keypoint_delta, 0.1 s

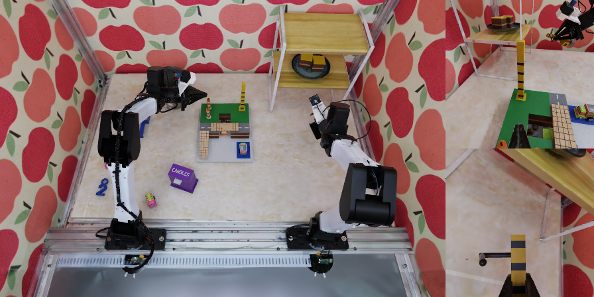R 358 832 587, 13 59 80, 86 -47 21, 12. L -84 799 676, 97 18 17, 17 0 -99, 0. Camera 968, -1 87 48, 100 1 0

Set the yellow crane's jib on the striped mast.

R478473499510461525487467519 L497494496501489499502488499
